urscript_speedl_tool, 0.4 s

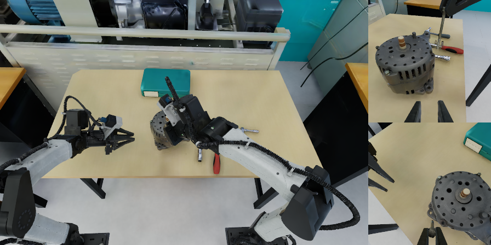R -46 615 406, -56 66 49, 71 7 70, 8. L -180 676 402, 93 29 23, 25 -2 -97, 18. Camera 844, 2 82 57, 100 -2 0

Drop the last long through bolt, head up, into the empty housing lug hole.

speedl(in_tool([0.004, -0.002, 0.000, 0.00, 0.00, -0.01]), a=5) # right
rq_move(255) # right
speedl(in_tool([0.001, 0.001, -0.001, 0.00, 0.00, 0.00]), a=5) # left
rq_move(206) # left
